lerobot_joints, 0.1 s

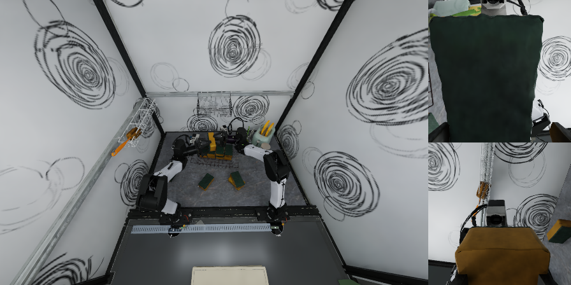R joints 26 117 81 41 -61 87, 408 61 283, 4 100 5, 13 4 -99, 52. L joints -10 86 47 40 63 -82, 345 89 284, 29 -96 1, -15 -4 99, 91. Camera -129 65 889, 64 -1 -77, -2 -100 0
{"right_j1.pos": 25.6, "right_j2.pos": 116.9, "right_j3.pos": 81.4, "right_j4.pos": 40.9, "right_j5.pos": -61.1, "right_j6.pos": 87.4, "right_grip.pos": 57, "left_j1.pos": -10.4, "left_j2.pos": 85.8, "left_j3.pos": 46.5, "left_j4.pos": 39.7, "left_j5.pos": 62.8, "left_j6.pos": -82.2, "left_grip.pos": 98}

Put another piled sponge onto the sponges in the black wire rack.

{"right_j1.pos": 25.6, "right_j2.pos": 116.9, "right_j3.pos": 81.4, "right_j4.pos": 40.7, "right_j5.pos": -61.1, "right_j6.pos": 87.4, "right_grip.pos": 20, "left_j1.pos": -11.6, "left_j2.pos": 88.4, "left_j3.pos": 48.4, "left_j4.pos": 39.5, "left_j5.pos": 60.8, "left_j6.pos": -82.7, "left_grip.pos": 100}
